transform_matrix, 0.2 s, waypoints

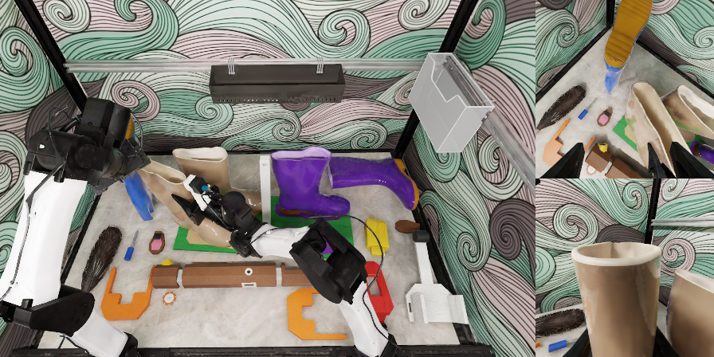R 372 184 242, 49 86 12, 86 -50 9, 42. L 333 280 381, 59 25 -76, 57 -80 18, 78. Camera -127 -56 888, 64 1 -77, 0 -100 -1
right matrix: -0.140 0.859 0.492 0.372 -0.062 -0.504 0.862 0.184 0.988 0.090 0.124 0.242; gripper: 0.042
left matrix: 0.571 0.567 0.594 0.333 0.539 -0.804 0.250 0.280 0.619 0.177 -0.765 0.381; gripper: 0.078

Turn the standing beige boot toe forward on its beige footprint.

right matrix: -0.071 0.966 0.248 0.363 -0.176 -0.257 0.950 0.149 0.982 0.024 0.189 0.245; gripper: 0.000
left matrix: 0.571 0.567 0.594 0.333 0.539 -0.804 0.250 0.279 0.619 0.177 -0.765 0.381
